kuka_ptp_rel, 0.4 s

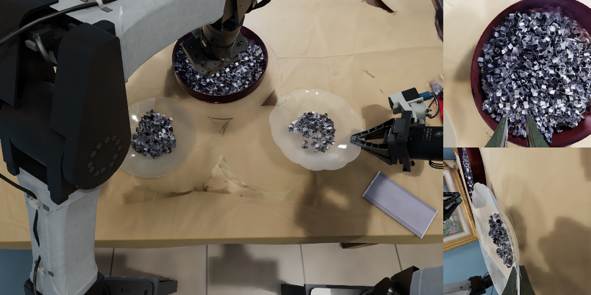R joints -29 108 54 -49 -56 -14, 293 -234 47, 30 78 -55, -21 -51 -83, 4. L joints -28 126 107 -58 -17 -63, 444 50 79, 31 17 -94, 58 -81 5, 21. Camera 50 7 548, 40 3 -91, 3 -100 -2

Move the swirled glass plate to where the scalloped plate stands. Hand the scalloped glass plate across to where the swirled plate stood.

R: GRIP(0.0)
L: PTP_REL {A1 -0.05, A2 0.08, A3 0.15, A4 -0.06, A5 -0.01, A6 -0.37}
L: GRIP(19.6)
